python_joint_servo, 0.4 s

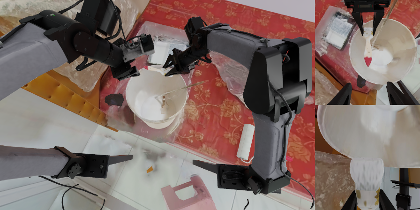R joints 24 137 108 -48 -45 93, 408 1 466, -14 71 -69, -92 -35 -17, 32. L joints -26 93 78 -48 12 43, 341 112 591, 31 -37 -87, -92 -35 -18, 56. Camera 67 -1 994, 32 6 -94, 7 -100 -4
right.servo_j([0.415, 2.394, 1.881, -0.833, -0.780, 1.624])
right.gripper.move(0.032)
left.servo_j([-0.448, 1.615, 1.359, -0.837, 0.214, 0.750])
left.gripper.move(0.056)

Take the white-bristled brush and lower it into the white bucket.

right.servo_j([0.415, 2.399, 1.882, -0.831, -0.775, 1.625])
right.gripper.move(0.000)
left.servo_j([-0.448, 1.615, 1.358, -0.836, 0.214, 0.750])
